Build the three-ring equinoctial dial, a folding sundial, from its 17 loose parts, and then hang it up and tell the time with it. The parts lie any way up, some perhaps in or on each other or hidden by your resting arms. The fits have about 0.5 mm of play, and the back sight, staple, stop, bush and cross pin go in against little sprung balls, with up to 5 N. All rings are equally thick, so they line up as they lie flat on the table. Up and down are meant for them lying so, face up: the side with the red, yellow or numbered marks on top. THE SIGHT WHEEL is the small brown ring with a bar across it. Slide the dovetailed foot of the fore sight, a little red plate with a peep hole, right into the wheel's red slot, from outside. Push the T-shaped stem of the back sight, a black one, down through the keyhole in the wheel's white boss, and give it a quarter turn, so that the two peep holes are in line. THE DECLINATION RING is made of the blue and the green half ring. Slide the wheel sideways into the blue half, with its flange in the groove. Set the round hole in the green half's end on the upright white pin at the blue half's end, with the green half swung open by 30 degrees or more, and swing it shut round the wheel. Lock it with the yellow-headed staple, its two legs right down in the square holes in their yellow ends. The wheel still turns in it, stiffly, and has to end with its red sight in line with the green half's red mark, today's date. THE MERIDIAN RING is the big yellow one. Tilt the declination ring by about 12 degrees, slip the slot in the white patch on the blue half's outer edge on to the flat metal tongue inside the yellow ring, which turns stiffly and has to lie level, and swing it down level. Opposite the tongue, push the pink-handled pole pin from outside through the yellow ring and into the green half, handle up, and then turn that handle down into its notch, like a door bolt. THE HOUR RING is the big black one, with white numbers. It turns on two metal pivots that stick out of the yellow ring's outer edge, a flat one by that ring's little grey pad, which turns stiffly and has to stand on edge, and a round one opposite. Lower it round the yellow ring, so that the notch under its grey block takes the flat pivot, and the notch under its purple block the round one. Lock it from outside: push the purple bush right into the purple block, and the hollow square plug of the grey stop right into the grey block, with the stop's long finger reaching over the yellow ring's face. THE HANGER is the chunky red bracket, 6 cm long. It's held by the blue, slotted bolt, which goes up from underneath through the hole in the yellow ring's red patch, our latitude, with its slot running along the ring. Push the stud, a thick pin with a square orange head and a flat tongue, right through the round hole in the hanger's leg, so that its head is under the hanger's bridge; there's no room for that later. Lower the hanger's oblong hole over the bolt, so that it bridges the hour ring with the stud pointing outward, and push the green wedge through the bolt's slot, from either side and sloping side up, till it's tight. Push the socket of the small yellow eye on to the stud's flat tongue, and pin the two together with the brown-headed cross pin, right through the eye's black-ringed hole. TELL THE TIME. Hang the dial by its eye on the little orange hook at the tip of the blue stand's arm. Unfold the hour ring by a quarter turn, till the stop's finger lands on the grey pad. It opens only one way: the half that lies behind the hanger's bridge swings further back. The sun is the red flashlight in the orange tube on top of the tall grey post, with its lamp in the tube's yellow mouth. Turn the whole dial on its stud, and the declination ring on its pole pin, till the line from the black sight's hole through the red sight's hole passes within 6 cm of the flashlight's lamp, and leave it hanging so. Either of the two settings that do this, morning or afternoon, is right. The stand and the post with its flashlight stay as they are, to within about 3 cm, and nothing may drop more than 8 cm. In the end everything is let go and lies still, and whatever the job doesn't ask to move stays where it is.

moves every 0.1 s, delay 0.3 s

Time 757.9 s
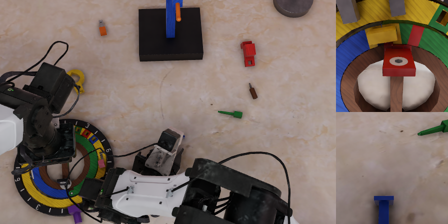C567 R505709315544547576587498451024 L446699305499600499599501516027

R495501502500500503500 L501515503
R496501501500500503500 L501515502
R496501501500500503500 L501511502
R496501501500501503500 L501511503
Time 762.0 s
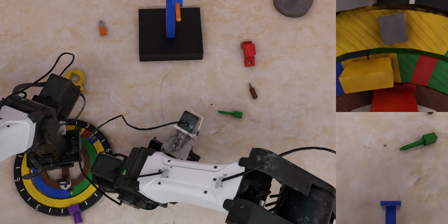C567 R512698315541564565585499448007 L446709306500600499599500515012

R499495502479500518494
R498495501479500519494
R496494501479500519494
R494492502479500520494
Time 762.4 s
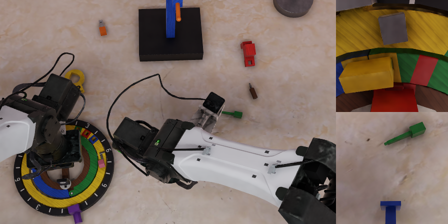C567 R517696316531582548583501444007 L446709306500600499599500515012

R492491503480499520494
R490489504480499520494
R488488504480499520494
R486488504480500520494
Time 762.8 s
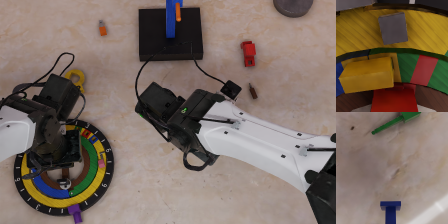C567 R520696317519594527580501439007 L446709306500600499599500515012

R486492504480500519494
R486498502478500518494
R485502502477500518494
R484501503477500518494
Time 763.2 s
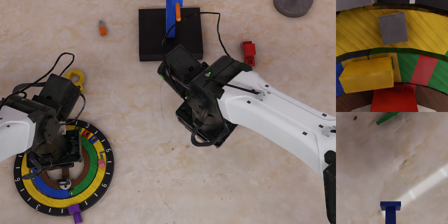C567 R519692320501600508577504436007 L446709306500600499599500515012

R481500504478500519494
R480499504478500519494
R476501506478501519494
R473503509479501518494
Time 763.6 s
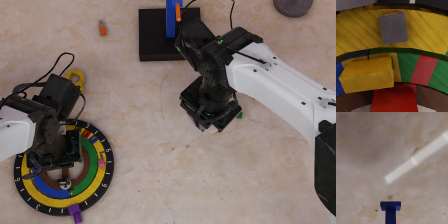C567 R517693322485598487574502433007 L446709306500600499599500515012

R474508509483501516494
R478510506486500513494
R485507502490500510494
R490507501494500507494
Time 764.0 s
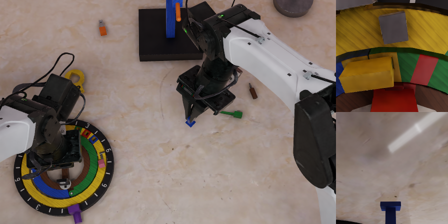C567 R512694326471591471572500431007 L446709306500600499599500515012

R494508500497500505494
R495511500498500504494
R496512501499500503494
R497515501499500503494
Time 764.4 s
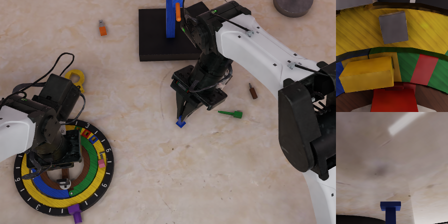C567 R507698328463584461572499430007 L446709306500600499599500515012

R497516502499500503494
R496514502499500503494
R496515503499500503494
R497515502
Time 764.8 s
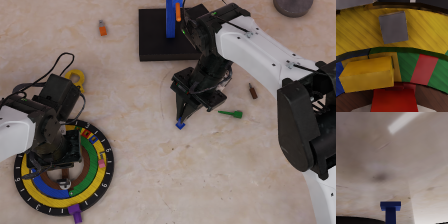C567 R507699327463584460572499430007 L446709306500600499599500515012

R497513502
R497511502
R497508503
R497507503
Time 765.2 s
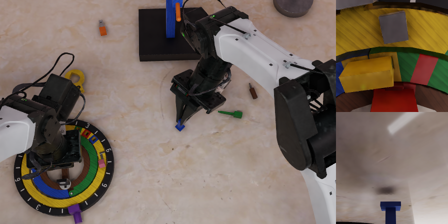C567 R507701327463584460572498430007 L446709306500600499599500515012

R497507502
R498506502
R498504501
R498501501
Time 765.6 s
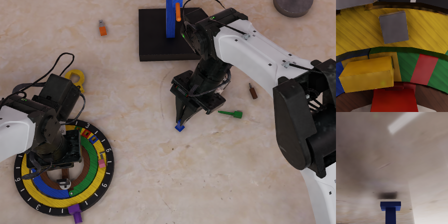C567 R507702327462583460572499430007 L446709306500600499599500515012

hold
hold
hold
hold
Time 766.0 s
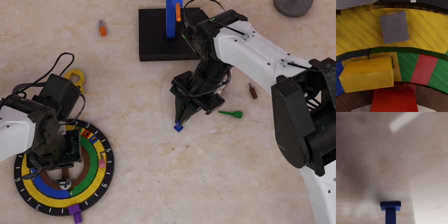C567 R507704328460582459571500430007 L446709306500600499599500515012

R500501500500500499518
R500501500500500499518
R500500500500500500514
hold
R500498500
hold
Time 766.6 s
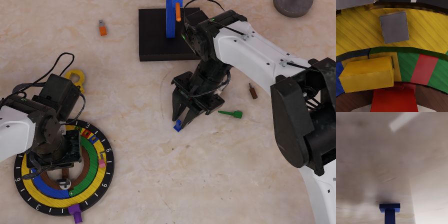C567 R507704328460582459571500430024 L446709306500600499599500515012

R503493501
R506488502500499499500
R509481505
R512474509
R514473511
R515475510500500498500
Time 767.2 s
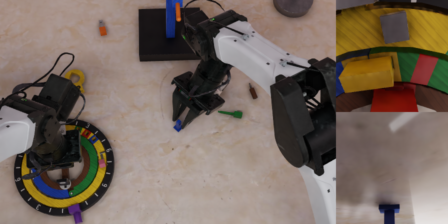C567 R507704328460582459572500430024 L446709306500600499599500515012

R512484504
R509493498498499497500
R507499495497499497500
R505500496498499498500
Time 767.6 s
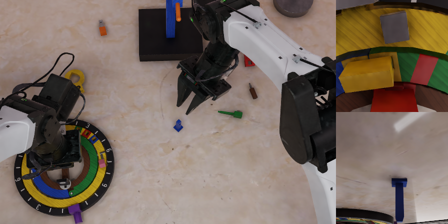C567 R509695333459583462571503430024 L446709306500600499599500515012

R504500497
R504500498
R504500498
R503500499
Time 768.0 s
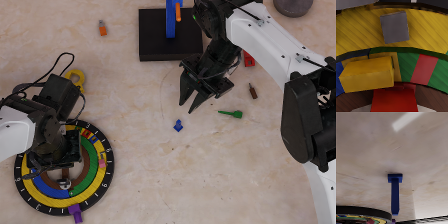C567 R510694333459582461571502430024 L446709306500600499599500515012

hold
hold
hold
hold
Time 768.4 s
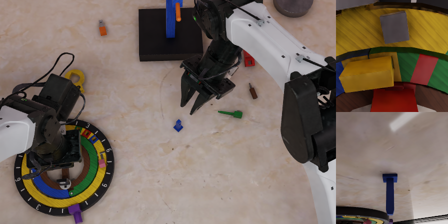C567 R511694332461583460572500430024 L446709306500600499599500515012

hold
L500501501500504500490
L501501501500507500490
L501502501500511500490
L501502501500513500490
L501502500499514501490
L501502500499514501490
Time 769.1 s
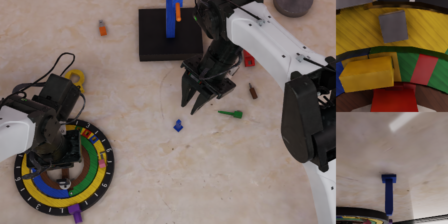C567 R511694332461583460572500430024 L446709306500600499599500513012

L501502499499515501490
L501502500499515501490
L500502500499515501490
L500502500499515501490
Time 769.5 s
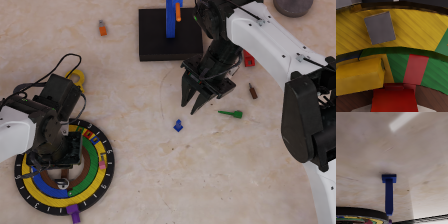C567 R511694332461583460572500430024 L447709306500600500600500503012

L500502500499515500490
L501502500499515500490
L501502500499515500490
L501502500499515500490
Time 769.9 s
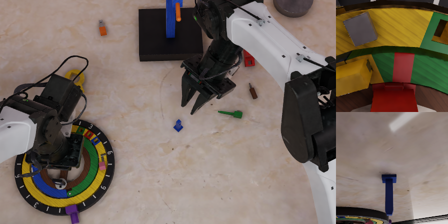C567 R511694332461583460572500430024 L447709306500600500600500490012

L501502500499515501490
L501502500499515500490
L502502500499515500490
L501502500499515500490
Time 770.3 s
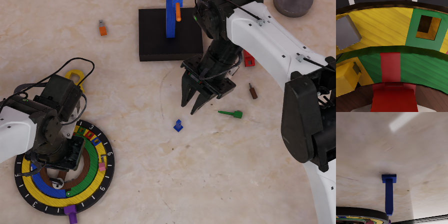C567 R511694332461583460572500430024 L447709306500600500598500478012

L502502500499515500490
L502502500499515500490
L502502500499515500490
L502502500499515500490
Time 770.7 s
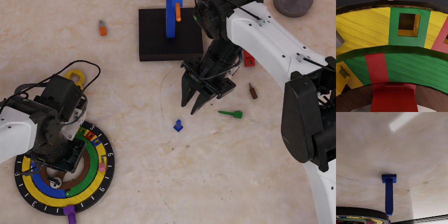C567 R511694332461583460572500430024 L447709306500600500595500468012

L502502500499513500490
L502502500499512500490
L501502500499509500490
L501502500499507500490
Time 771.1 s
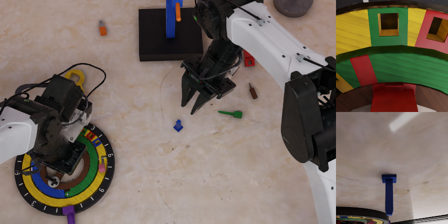C567 R511694332461583460572500430024 L447709306500600500590500456012

L501502500499505500490
L501502500499503500490
L501502500
L501502500
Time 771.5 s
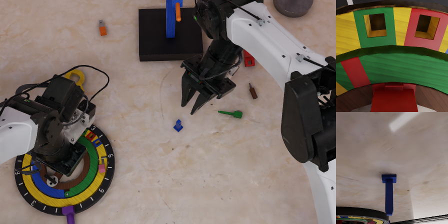C567 R511694332461583460572500430024 L447709306500600500587500450012

L501502500
L501502500
L501502500
L500502500
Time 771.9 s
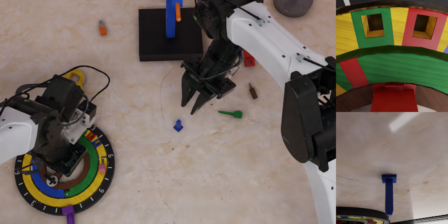C567 R511694332461583460572500430024 L447709306500600500586500449012

hold
hold
hold
hold
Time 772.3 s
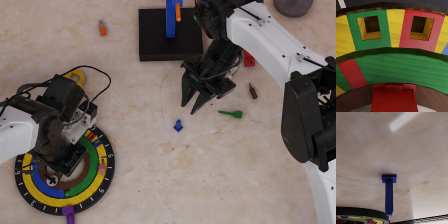C567 R511694332461583460572500430024 L447710306500600499585500448012

hold
R504494503501505500500 L499496498
R508489505502509500500 L498491496498500501490
R515481506502514501500 L499481498
R519469506504517502500 L500472499500499500490
R520459506507519503500 L512470499
R518456506508519504500 L522471499
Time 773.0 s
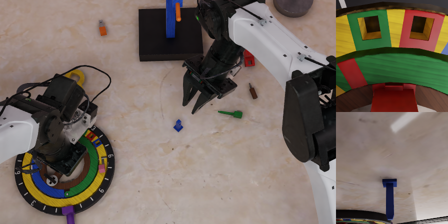C567 R513696333460583460569499428024 L447709306499600499585500448012

R515462503508516504500 L534474498500499500490
R513469501508513504500 L538478499500498501490
R511475498507511504500 L537483498499497501490
R510476496509509505500 L536487497498497502490
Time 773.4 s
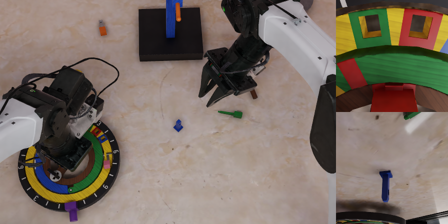C567 R520687334453584472555503417024 L453703307499600499584500445012

R509474495511507505500 L535486497498497501490
R509473495513506505500 L536485499498497501490
R509473495513506505500 L537484501499497501490
R509476494513506505500 L536485500499497501490
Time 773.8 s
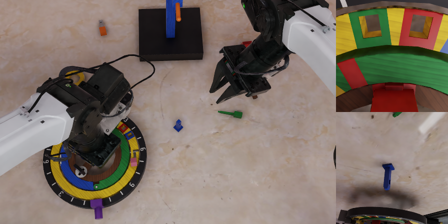C567 R524682334450584480547507412024 L465699308500600500582500443012

R509479494512505505500 L533486499499498501490
R506483496510504504500 L521488498499497501490
R505485497509503503500 L515491500499497501490
R504488497508503503500 L512492502499497501490
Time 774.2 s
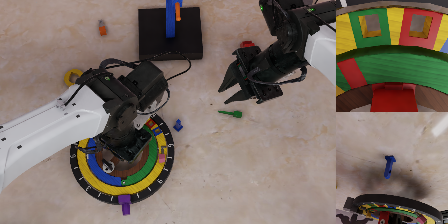C567 R528676330446584493541518411024 L481695309500600500580500441012

R504489495507503503500 L513493504499498501490
R504488496507503503500 L513493503
R503488497506502503500 L510493501
R502489498505501502500 L504493499
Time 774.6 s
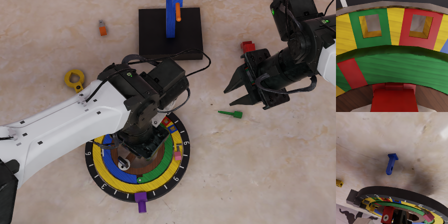C567 R530674329445583498538524411024 L487694310500600500581500441012

R501491499504501502500 L503494500
R500492498504501502500 L503494501
R500492498504501502500 L505495503
R500492498504501502500 L505495504
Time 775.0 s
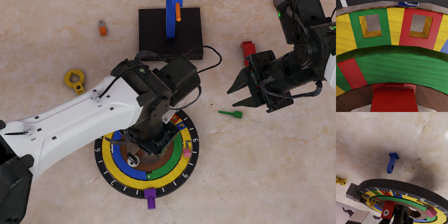C567 R531673328444583502536527411024 L491694312500600500580500440012

R500491499504501502500 L504494502
R500492499503500501500 L501494500
R499495500 L500493498
L499493498
